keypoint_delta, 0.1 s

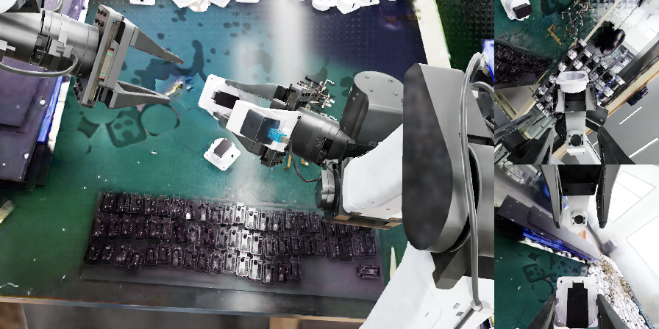R 46 504 376, -87 14 48, 28 -67 69, 41. L -33 458 367, 90 44 8, 29 -70 65, 45. Camera 699, 12 86 49, 99 -13 0

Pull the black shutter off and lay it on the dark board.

R500493497500491503492505487 L513510497503493501503496490
